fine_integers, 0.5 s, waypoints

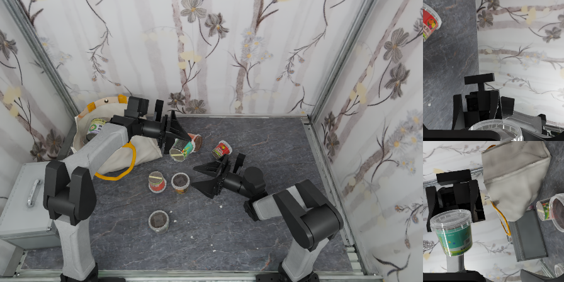R 289 -17 190, 43 90 3, -20 13 -97, 74. L 374 15 248, -4 -97 -25, 0 -25 97, 66. Camera -122 -46 895, 62 -3 -78, -2 -100 2
28873,-1684,19020,-14493,5181,-1599,7400,37387,1488,24765,18233,-325,-348,6571

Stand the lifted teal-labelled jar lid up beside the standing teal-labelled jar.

30538,-1789,23396,-13593,4437,-2744,7400,37312,1375,23956,18320,-132,-598,2474
